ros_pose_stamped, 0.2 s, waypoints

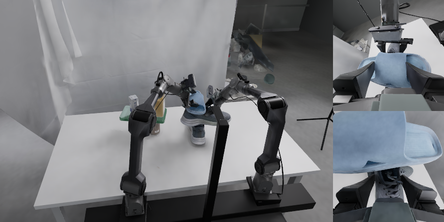R 390 -134 204, 29 54 -79, 94 -33 12, 72. L 371 -54 293, 20 -78 -59, -92 6 -39, 75. Camera -656 272 932, 82 -14 -56, -17 -99 0
right_pose: {position: {x: 0.3901, y: -0.1336, z: 0.2043}, orientation: {x: -0.758, y: -0.564, z: -0.296, w: 0.138}}
right_gripper: {position: 0.0715}
left_pose: {position: {x: 0.3706, y: -0.0541, z: 0.2930}, orientation: {x: 0.543, y: -0.707, z: 0.416, w: 0.180}}
left_gripper: {position: 0.0754}

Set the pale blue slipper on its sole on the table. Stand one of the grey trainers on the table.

right_pose: {position: {x: 0.3901, y: -0.1336, z: 0.2043}, orientation: {x: -0.758, y: -0.564, z: -0.298, w: 0.134}}
right_gripper: {position: 0.0643}
left_pose: {position: {x: 0.3696, y: -0.0527, z: 0.3045}, orientation: {x: 0.543, y: -0.707, z: 0.416, w: 0.176}}
left_gripper: {position: 0.0691}
